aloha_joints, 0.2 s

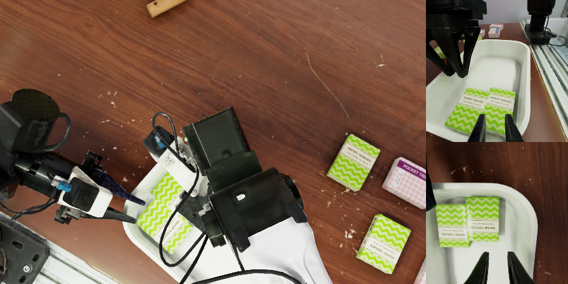R joints 53 108 81 -49 -8 -26, 222 38 86, 2 27 -96, 99 -17 -3, 20. L joints -12 64 6 11 66 49, 146 118 78, 8 -95 -31, -100 -7 -6, 20. Camera 161 -7 774, 18 10 -98, 49 -87 0
[-0.205, 1.120, 0.104, 0.185, 1.153, 0.861, 0.21, 0.926, 1.889, 1.421, -0.852, -0.141, -0.450, 0.20]

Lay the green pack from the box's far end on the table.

[-0.207, 1.131, 0.098, 0.148, 1.099, 0.873, 0.21, 1.011, 1.885, 1.391, -0.725, -0.099, -0.317, 0.14]
